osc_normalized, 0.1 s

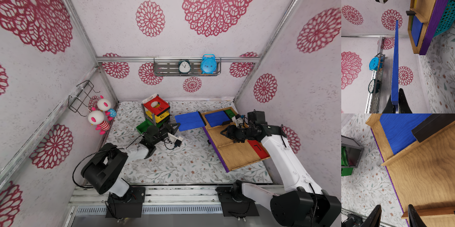R 277 -262 197, 43 42 -80, -15 -84 -52, 40. L 336 11 215, 57 -82 -1, 0 1 -100, 6. Camera -61 61 800, 64 0 -77, -1 -100 0

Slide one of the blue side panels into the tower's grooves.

[-0.011, 0.050, 0.007, 0.076, -0.041, -0.053, 0.13, 0.014, 0.023, 0.000, 0.001, 0.005, 0.006, 1.00]
